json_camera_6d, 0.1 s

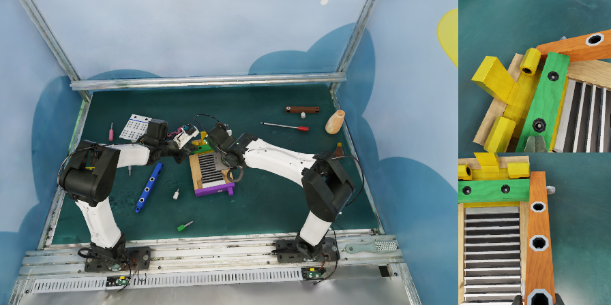R -5 26 960, -10 8 99, 98 -16 11, 20. L -132 -18 1050, 71 -4 71, 50 73 -47, 0. Camera 946, 0 -54 -84
{"right": {"position": [-0.005, 0.026, 0.960], "rotation": [-0.170, -0.984, 0.060, 0.980, -0.162, 0.114], "gripper": 0.020}, "left": {"position": [-0.132, -0.018, 1.050], "rotation": [0.497, -0.687, -0.530, 0.505, 0.726, -0.468], "gripper": 0.000}}

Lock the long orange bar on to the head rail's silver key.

{"right": {"position": [0.007, 0.062, 0.980], "rotation": [-0.210, -0.951, 0.226, 0.975, -0.188, 0.114], "gripper": 0.017}, "left": {"position": [-0.140, 0.008, 1.064], "rotation": [0.526, -0.724, -0.446, 0.519, 0.689, -0.506], "gripper": 0.000}}
